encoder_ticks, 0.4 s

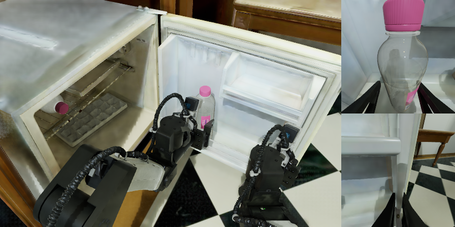R joints 8 61 27 25 40 4, 340 -227 249, 84 -53 -11, -53 -85 2, 14. L joints -21 96 43 46 3 -2, 449 -12 212, 91 -40 -10, -40 -92 3, 71. Camera -99 -4 744, 72 11 -69, 14 -99 0
2143,2740,2359,2331,2505,2098,14,1812,3136,2540,2576,2082,2028,71

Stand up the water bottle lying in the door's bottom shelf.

2143,2740,2359,2331,2505,2098,0,1814,3101,2602,2463,2084,2053,72
